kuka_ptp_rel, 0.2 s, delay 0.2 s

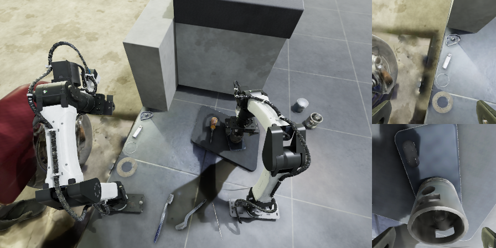R joints 10 103 79 -69 0 10, 310 -228 102, -5 -1 -100, 0 -100 1, 94. L joints 13 76 99 -83 6 12, 272 327 327, 50 1 -86, 0 -100 0, 94. Camera -144 -11 906, 52 3 -85, 5 -100 -1

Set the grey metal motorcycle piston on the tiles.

R: PTP_REL {A1 -0.12, A2 0.43, A3 -0.72, A4 1.17, A5 -0.05, A6 0.26}
R: GRIP(54.0)
